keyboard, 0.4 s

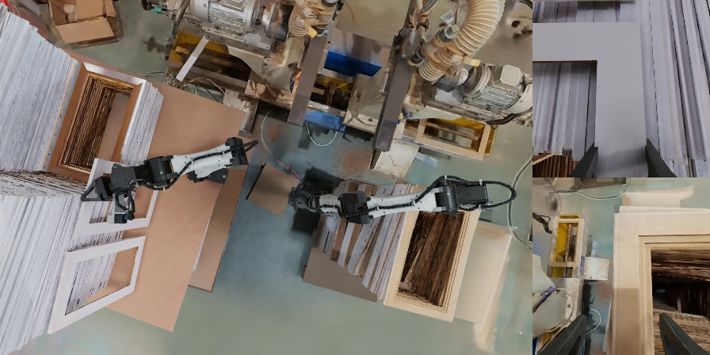R 669 1031 -49, 59 80 -12, -24 4 -97, 67. L -512 945 -41, -91 12 -39, -15 -99 6, 37. Camera 1349, 3 100 2, 100 -3 0

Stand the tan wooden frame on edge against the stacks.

R> x1 L> d1 x37
